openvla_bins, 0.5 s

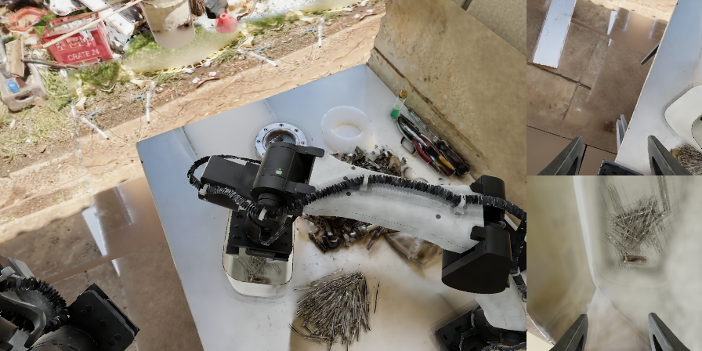R -18 142 582, -18 62 76, 98 16 10, 55. L -206 178 365, -34 18 92, 68 -63 37, 60. Camera 713, 0 -51 -86

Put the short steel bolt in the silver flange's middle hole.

130 152 165 121 143 117 152 128 128 128 128 128 128 163
